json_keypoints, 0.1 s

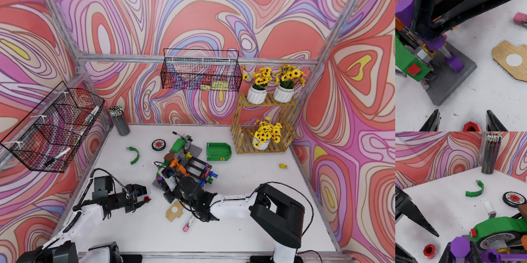R 271 151 145, 56 79 -25, 82 -57 1, 16. L 241 219 80, 47 -71 -53, -88 -31 -36, 46. Camera -90 15 818, 70 -1 -72, 0 -100 2
{"right": {"points": [204.4, 56.3, 174.8, 256.3, 161.9, 145.2, 286.2, 141.0, 145.5]}, "left": {"points": [184.8, 304.1, 143.8, 211.4, 208.9, 68.1, 270.0, 229.7, 91.6]}}

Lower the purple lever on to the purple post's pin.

{"right": {"points": [203.5, 57.2, 173.0, 263.8, 157.2, 143.7, 280.0, 145.4, 143.9]}, "left": {"points": [184.9, 304.1, 143.7, 210.8, 208.7, 67.7, 270.5, 229.8, 91.8]}}
